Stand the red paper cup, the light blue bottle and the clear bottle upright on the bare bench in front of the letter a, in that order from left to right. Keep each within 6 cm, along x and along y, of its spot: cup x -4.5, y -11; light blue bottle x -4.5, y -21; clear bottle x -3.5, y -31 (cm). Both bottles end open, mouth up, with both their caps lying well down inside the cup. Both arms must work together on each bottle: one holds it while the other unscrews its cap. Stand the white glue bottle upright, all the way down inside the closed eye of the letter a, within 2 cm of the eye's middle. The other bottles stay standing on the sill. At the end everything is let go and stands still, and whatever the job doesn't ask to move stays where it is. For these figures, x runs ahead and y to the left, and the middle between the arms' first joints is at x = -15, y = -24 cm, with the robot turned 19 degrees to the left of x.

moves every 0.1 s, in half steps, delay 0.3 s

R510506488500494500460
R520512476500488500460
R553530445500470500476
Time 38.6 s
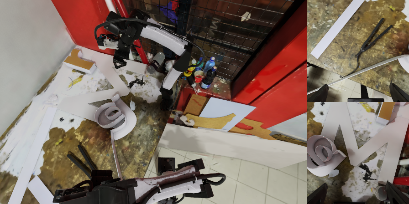C565 R446654377455589503504499600092 L446651230453588499502503600092

R576540419501452504493
R594550405499442506500
R594556405497438507500
R591572412495436505500
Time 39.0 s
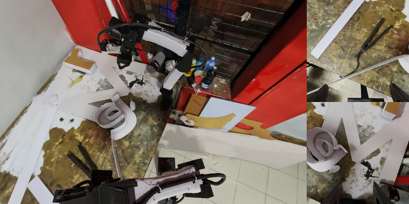C565 R452659372459591500496499600048 L446651230453588499502503600092

R587582419495434505500
R551578436495448505500
R517570448495460505500
R481562461494476503500
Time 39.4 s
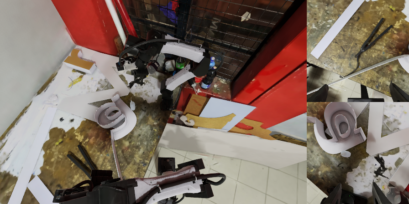C565 R468671357461591487466499594046 L446651230453588499502503600092

R464566468496486499500
R467550476496492499500
R480538481495496497500
R494518487
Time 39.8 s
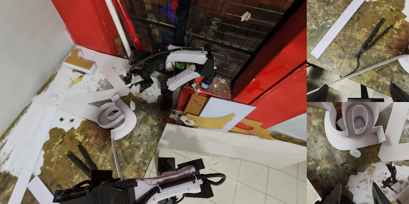C565 R470683349460589479448497586046 L446651230453588499502503600092

R498504490
R501498492
R499498494
R499498494
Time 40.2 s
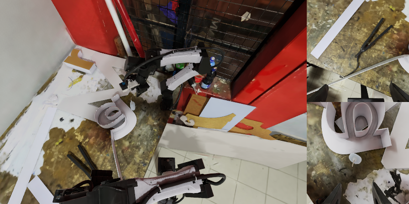C565 R466690347463590478446499584046 L446651230453588499502503600092

R499498494
R499498492
R499498492
R501498494
R501498494
R501498494
R501498494
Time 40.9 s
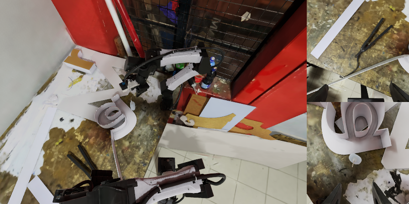C565 R466690347463590478446499584046 L446651230453588499502503600092

R501498494
R501498494
R501498496
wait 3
R495512493
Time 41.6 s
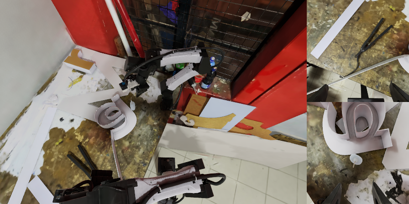C565 R466690346463590477446500584046 L446651230453588499502503600092

R490524488
R482550481
R476570478
R478574482503504493500
R482572489507506493500
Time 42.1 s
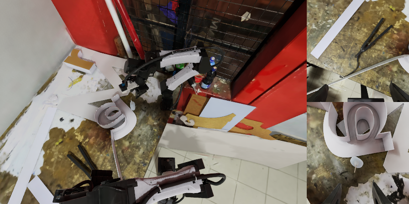C565 R465692344461589475445500583046 L446651230453588499502503600092

R486554499507506495500
R489536504506506497500
R493520507506506497500
R497512507506504497500
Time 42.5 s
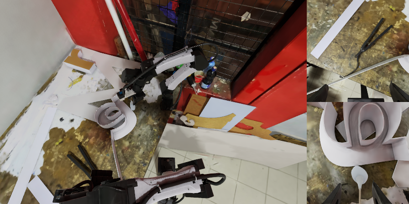C565 R460703339462589473444501583046 L446651230453588499502503600092

R498506509506504499460
R498504509506504499460
R498504509506504499477
R498504509506502499492
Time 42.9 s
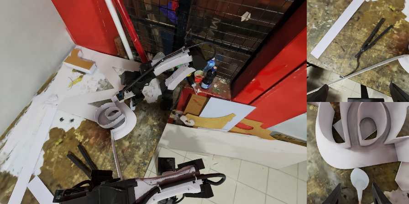C565 R460706339463589474445502583035 L446651230453588499502503600092

R497504507506502499492
R497504507506502501492
R498488509506502499492
R498472509
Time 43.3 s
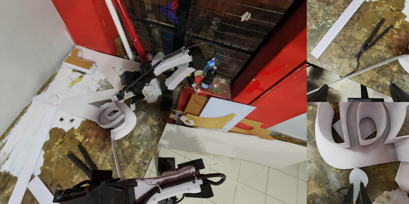C565 R460706339463589474445502584008 L446651230453588499502503600092

R495420507
R485372505503502506492
R467340500501504514492
R465344500503508514492
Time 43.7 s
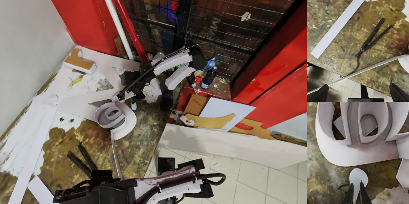C565 R462705339467591475445503584008 L446651230453588499502503600092

R452382493504522509492
R434410484503538507492
R414448477505560503492
R398468476504580501492
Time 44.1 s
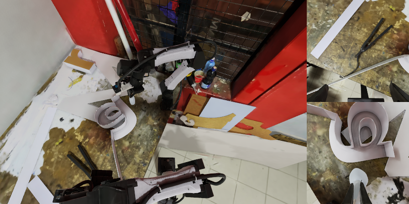C565 R460683339465590475446502584008 L446651230453588499502503600092

R388476478505590503492
R383474481503594507492
R396482487504584511492
R413494494504574511492
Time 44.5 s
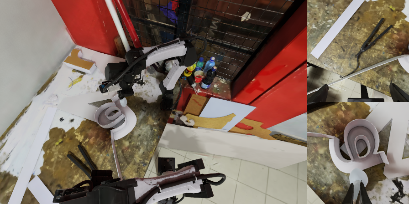C565 R448677332463592485467502594008 L446651230453588499502503600092

R442520505504554511492
R459536510504536511492
R476536513506522509492
R493540518509514502492
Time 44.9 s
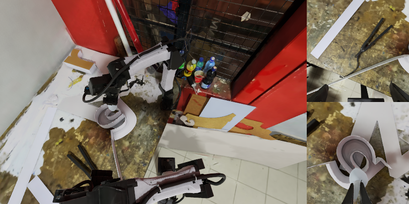C565 R433679328461592500503501600008 L446651230453588499502503600092

R493522516509508502492
R492510514509506502492
R492500512509504504492
R490500512509504504492
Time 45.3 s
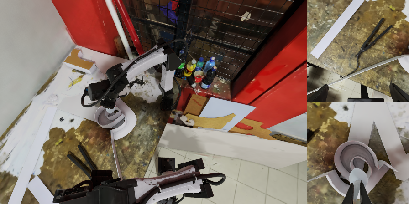C565 R430684328458591503513503599008 L446651230453588499502503600092

R492500512509504504492
R492500512509504504492
R492500512509504504492
R492500512507504505492
R492500512507504505492
R492498512509504502492
R492496512509504504492
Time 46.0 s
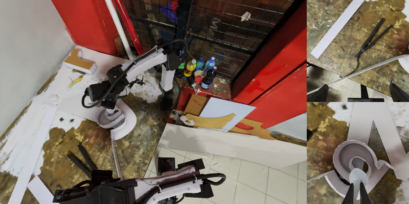C565 R430685329458591504514502599008 L446651230453588499502503600092

R492496512507504505492
R492496512507504505492
R492496512507504505492
R492496512507504505492
R492496512509504502492
R494496509507502503492
R493498507
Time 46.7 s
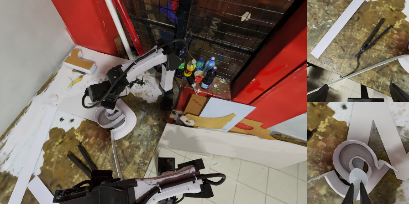C565 R430685329458591504514502599008 L446651230453588499502503600092

R495498505
R495498505
R495498505
R495498505
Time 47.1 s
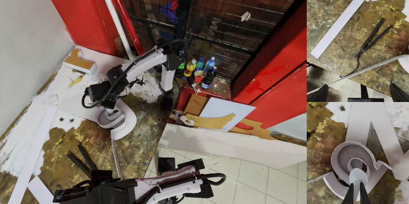C565 R430685330457590506515501599008 L446651230453588499502503600092

R495498505
R496498503
R496498503
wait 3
R498530498
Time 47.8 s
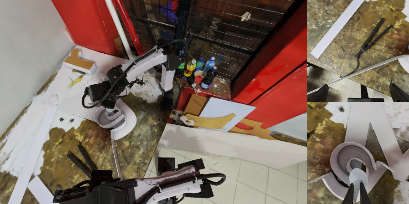C565 R430685330457590507516500599008 L446651230453588499502503600092

R497554496
R502570500
R509570502503500495492
R508558501
R509548502
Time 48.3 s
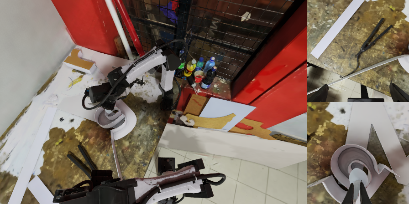C565 R428689329455589506516501599008 L446651230453588499502503600092

R508540501
R508536501
R508532499
R506530499
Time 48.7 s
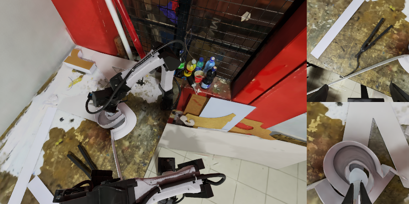C565 R428697330455589507516500599008 L446651230453588499502503600092

R506528499
R508528499
R508526501
R508520501
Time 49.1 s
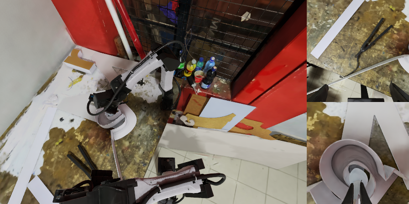C565 R428701329455589507516500599008 L446651230453588499502503600092

R508514501
R506512499
R506510499
R506510499
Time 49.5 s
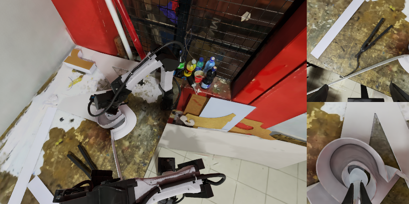C565 R428703329455589507516500599008 L446651230453588499502503600092

R506510499
R506510499
R506510499
R506510499
R506510499
R506508499
R504506499
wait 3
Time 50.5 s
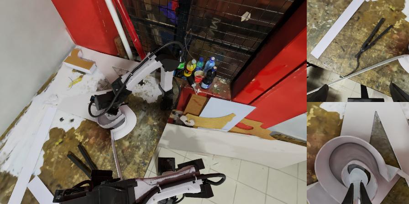C565 R429704329456590507515499599008 L446651230453588499502503600092

R502502502500500498540
R502502500500500498540
R502500500500500500525
hold
hold
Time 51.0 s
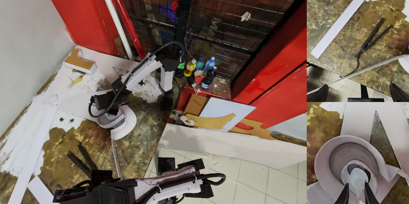C565 R429704329456590507515499599034 L446651230453588499502503600092

hold
R504484501
R506466501
R510420500
R503370493495500505500
R495342515490502514500
